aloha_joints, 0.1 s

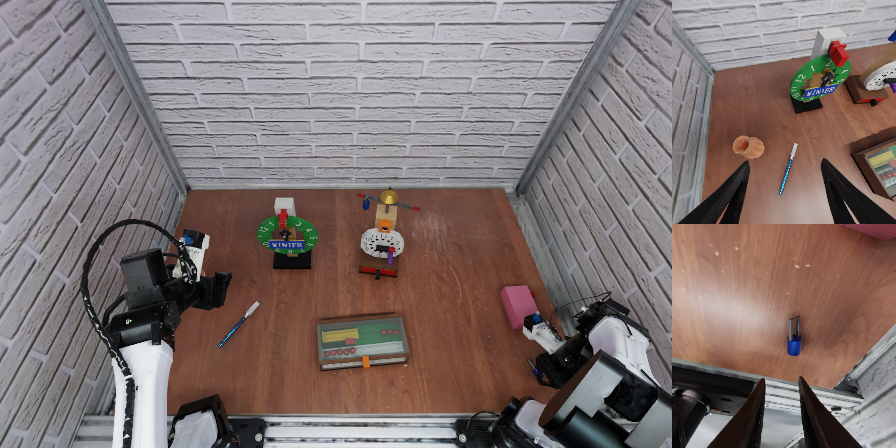R joints -44 73 40 -61 1 -63, 115 -425 60, -7 2 -100, 31 -95 -4, 34. L joints 18 49 50 -43 23 18, 272 319 239, 76 -17 -63, -21 -98 2, 72. Camera -108 50 896, 62 0 -79, 0 -100 0
[0.308, 0.862, 0.877, -0.755, 0.404, 0.322, 0.77, -0.771, 1.267, 0.697, -1.059, 0.021, -1.101, 0.36]

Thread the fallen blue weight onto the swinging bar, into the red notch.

[0.308, 0.862, 0.877, -0.755, 0.404, 0.322, 0.77, -0.782, 1.291, 0.703, -0.990, -0.016, -1.122, 0.36]
